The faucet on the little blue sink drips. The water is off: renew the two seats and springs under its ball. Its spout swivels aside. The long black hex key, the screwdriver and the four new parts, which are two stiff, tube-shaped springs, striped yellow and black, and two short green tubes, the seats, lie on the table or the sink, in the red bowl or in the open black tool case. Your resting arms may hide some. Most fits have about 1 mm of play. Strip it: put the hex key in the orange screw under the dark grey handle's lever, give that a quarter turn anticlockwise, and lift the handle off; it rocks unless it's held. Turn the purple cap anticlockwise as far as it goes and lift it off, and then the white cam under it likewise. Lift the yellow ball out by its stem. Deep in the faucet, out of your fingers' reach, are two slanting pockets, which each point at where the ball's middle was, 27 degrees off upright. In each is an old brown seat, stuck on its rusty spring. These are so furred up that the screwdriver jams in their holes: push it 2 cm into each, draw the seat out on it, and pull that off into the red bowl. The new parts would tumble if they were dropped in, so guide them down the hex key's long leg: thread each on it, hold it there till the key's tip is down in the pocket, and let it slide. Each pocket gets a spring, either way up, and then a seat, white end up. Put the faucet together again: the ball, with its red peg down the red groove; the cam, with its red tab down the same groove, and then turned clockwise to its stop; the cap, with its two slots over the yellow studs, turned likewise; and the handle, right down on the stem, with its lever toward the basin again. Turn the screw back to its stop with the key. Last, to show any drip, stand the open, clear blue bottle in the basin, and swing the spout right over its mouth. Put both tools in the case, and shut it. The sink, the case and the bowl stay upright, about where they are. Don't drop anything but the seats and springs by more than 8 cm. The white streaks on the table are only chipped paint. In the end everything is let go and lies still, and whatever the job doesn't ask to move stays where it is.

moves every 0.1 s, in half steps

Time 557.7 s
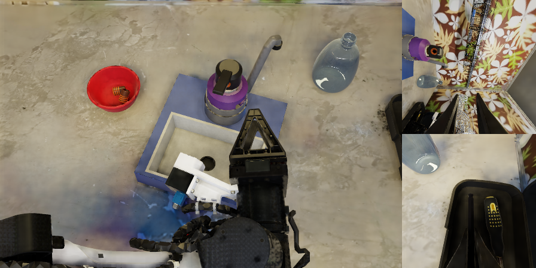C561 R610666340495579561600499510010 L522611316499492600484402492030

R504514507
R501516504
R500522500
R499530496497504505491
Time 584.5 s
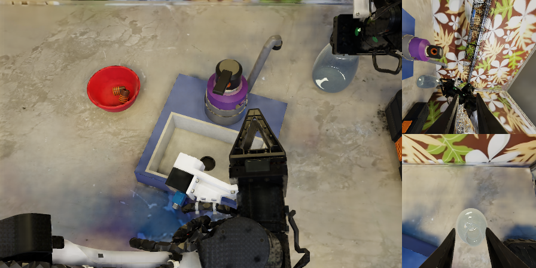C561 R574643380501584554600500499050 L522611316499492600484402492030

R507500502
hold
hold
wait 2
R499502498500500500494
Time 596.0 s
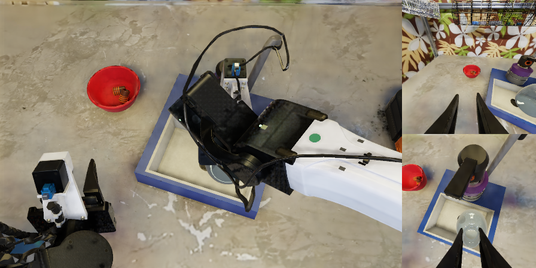C561 R516640327500583555600501499025 L458631309491517598600502509030

R501508498
R501508498
R501506498
R501506498
R501506498
R501506498
R501506498
R501506498
R501506498
R501506498
R501506498
R501506498
R501506498
R501506498
R501506498
R501506498
R501506498
R501506498
R501506498498500501525
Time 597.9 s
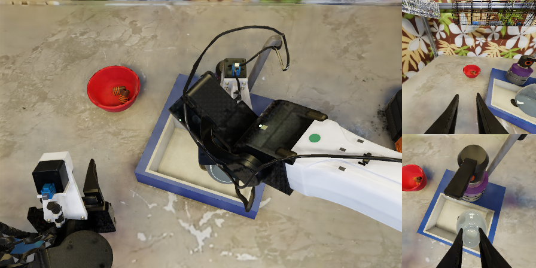C561 R516641327500583555600501499029 L458631309491517598600502509030

R501506498498500501525
R498498499499500502517
R491478507504500507500
R491476507504500507500
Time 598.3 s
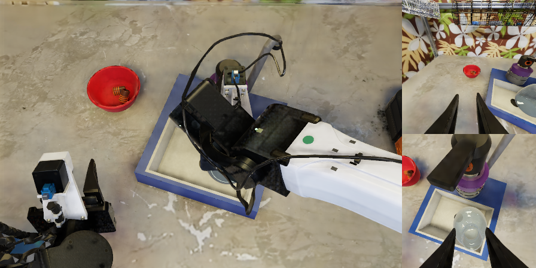C561 R517644326502585553600498500049 L458631309491517598600502509030

R491476507504500507500
R491476507506500507500
R493478506506500507500
R495452483505500505500
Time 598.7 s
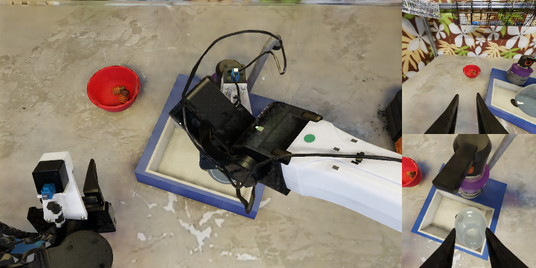C561 R516643326501585553600499500049 L458631309491517598600502509030

R493424458504500505500
R497424459504494501500
R502442464502488493500
R517476481499478482500
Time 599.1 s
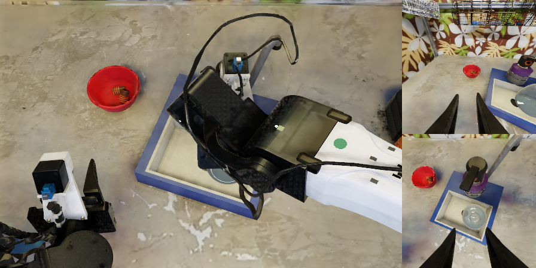C561 R515631322496584555600502504049 L458631309491517598600502509030

R521494494497468474500
R516494500498458471500
R511488501499454473500
R507484502499450475500
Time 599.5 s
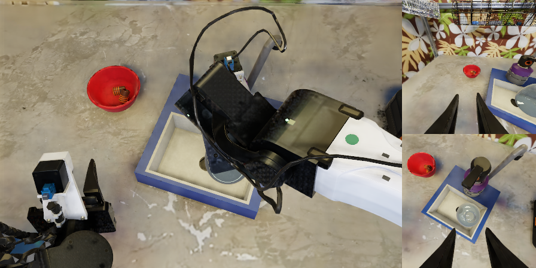C561 R517630321497585553597490522049 L458631309491517598600502509030

R502482501499448475500
R505482505499448475500
R506484507499448475500
R508484512499446475500
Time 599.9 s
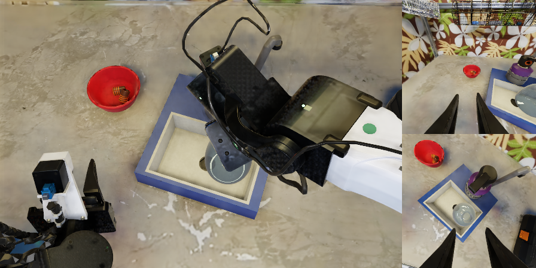C561 R518628323494586551588480544049 L458631309491517598600502509030

R509484516497446476500
R513484525497446476500
R515486533497444476500
R522496548497444474500
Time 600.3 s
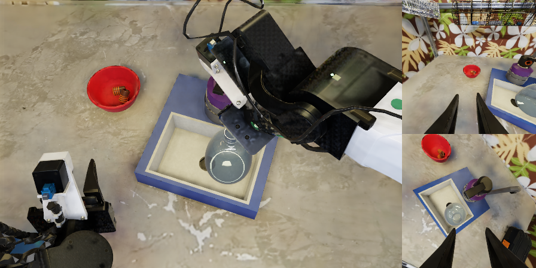C561 R522623328491586550573471562049 L458631309491517598600502509030

R525502561494444472500
R515512546494456479500
R513514548494456479500
R516512552494452479500
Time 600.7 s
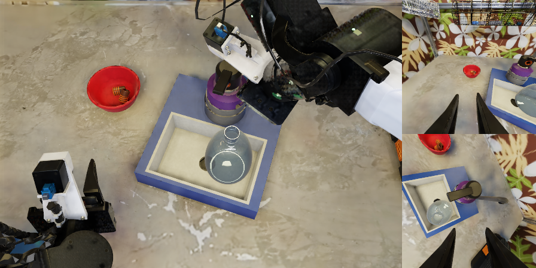C561 R527621338491587548556465575049 L458631309491517598600502509030

R508510545493460483500
R519510555493460481500
R521512552492456479500
R512512542491460484500
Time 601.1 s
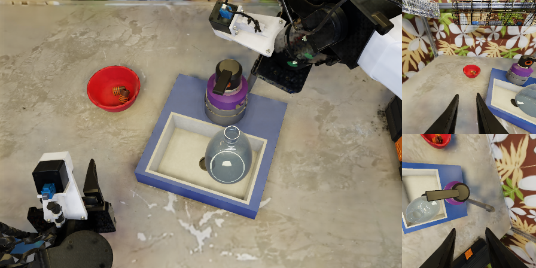C561 R531619349490588547540461583049 L458631309491517598600502509030

R518516543491462484500
R515518537491462484500
R513516540491462484500
R510520528490470488500
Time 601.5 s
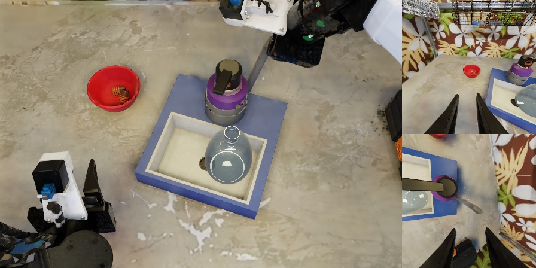C561 R535617357490589545525458587049 L458631309491517598600502509030

R504528522489474491500
R500532515490478493500
R498532517490480493500
R498532517490484494500
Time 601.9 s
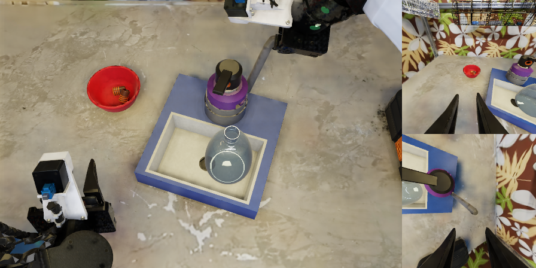C561 R537618360490589544515458590049 L458631309491517598600502509030

R498530515490486494500
R497532513491486496500
R497532511491488496500
R497532513491488496500
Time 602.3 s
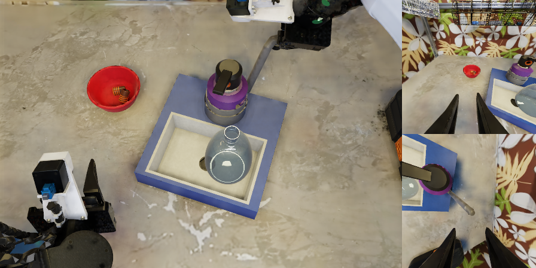C561 R538619363490590543510458590049 L458631309491517598600502509030

R496530509491490498500
R495528504492492500500
R494528500492494500500
R491526498492496500500
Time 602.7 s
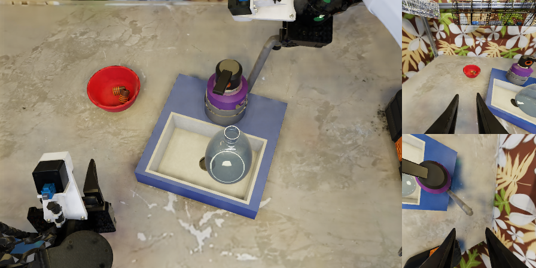C561 R538619364490590542507458591049 L458631309491517598600502509030

R491526498492496500500
R491526498492498500500
R491524498492498502500
R493516498
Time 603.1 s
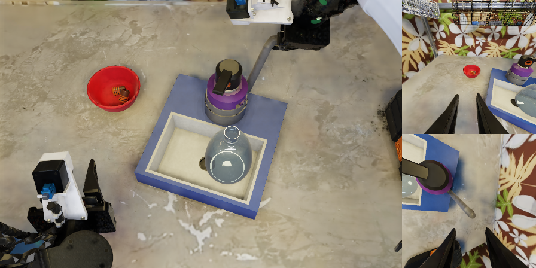C561 R538622364490591540506461592049 L458631309491517598600502509030

R495508497
R498504499
R499504498
hold
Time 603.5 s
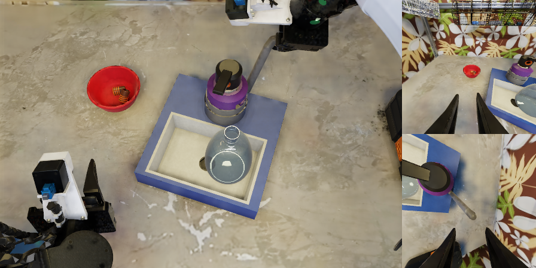C561 R537622364489591539506461592049 L458631309491517598600502509030

hold
hold
hold
hold
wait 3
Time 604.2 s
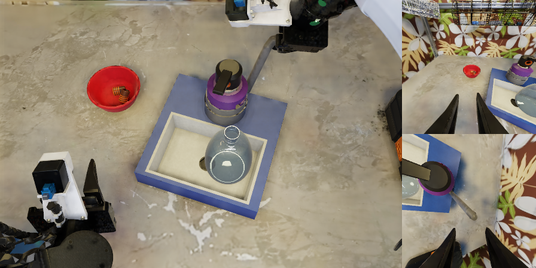C561 R537622364489592539506462592049 L458631309491517598600502509030

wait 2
R492520508499498498494
R486542518499496498494
R491558521500502500500
R497564519501508502500
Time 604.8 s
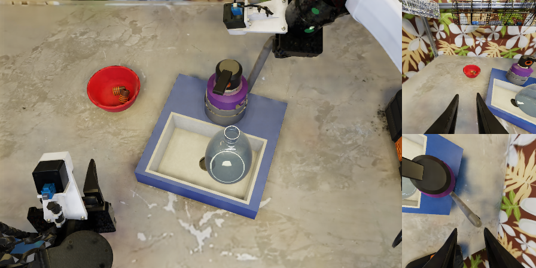C561 R537629365490592537506464593044 L458631309491517598600502509030

R506538498501522510500
R515514479500536515500
R517502448493544519500
R510482437494546522500
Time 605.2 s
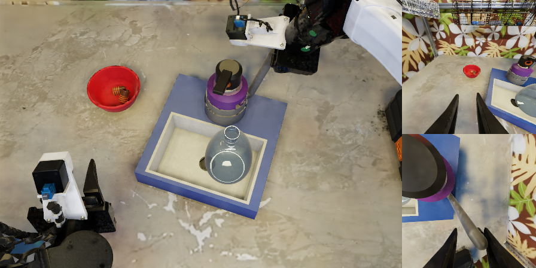C561 R539636362491593536521466592044 L458631309491517598600502509030

R503472437497548526500
R496474439497550528500
R488474441497550528500
R483474445497550528500
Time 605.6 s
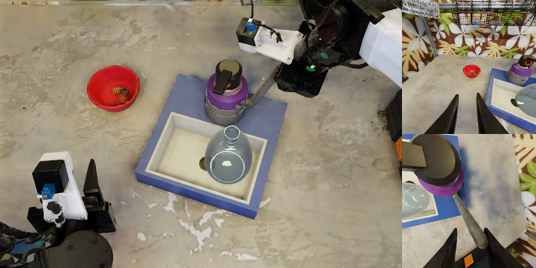C561 R541636352491594534545473585044 L458631309491517598600502509030

R477476446497550528500
R473476447496550530500
R468476451496550530500
R464478454496550530500
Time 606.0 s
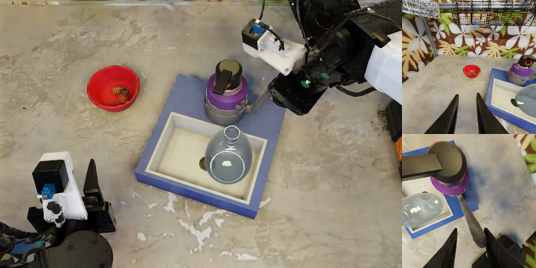C561 R539635343490594533567482572044 L458631309491517598600502509030

R459478457494548531500
R458478460494548531500
R456478462495550533500
R454478463495550533500
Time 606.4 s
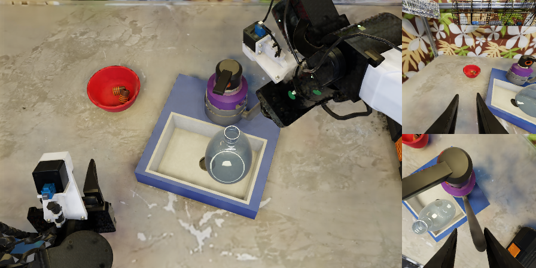C561 R534636337487594531583494556044 L458631309491517598600502509030

R452476468492550531500
R451476472492550531500
R450478477492550531500
R448478477492550531500
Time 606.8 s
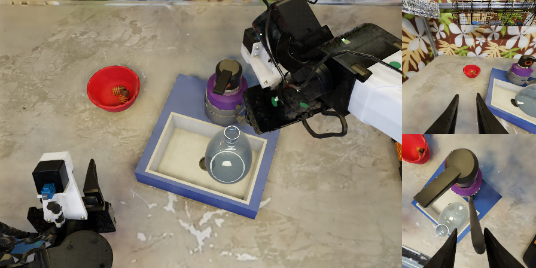C561 R528635332483594528593506535044 L458631309491517598600502509030

R447476481492548529500
R451478487493544527500
R457478493494538524500
R469476500497528519500
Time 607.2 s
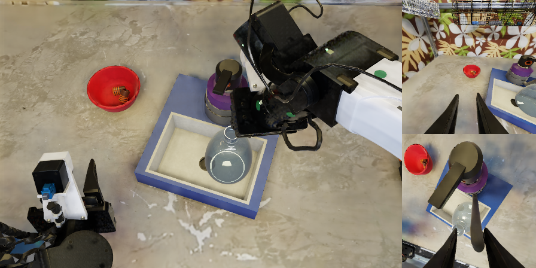C561 R522635329480594527597516516044 L458631309491517598600502509030

R471478506498522517500
R469478509500520515500
R465478508500518515500
R464476506502518514500
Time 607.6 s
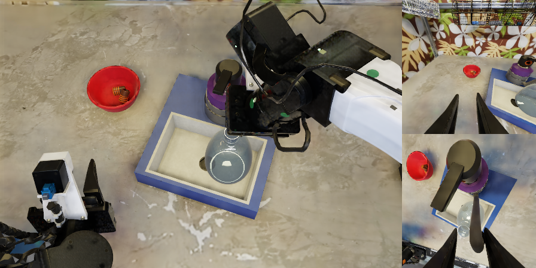C561 R520636328479594525598521505044 L458631309491517598600502509030

R465476508502518514500
R469476507501516512500
R474476509503512510500
R480476510507508509500
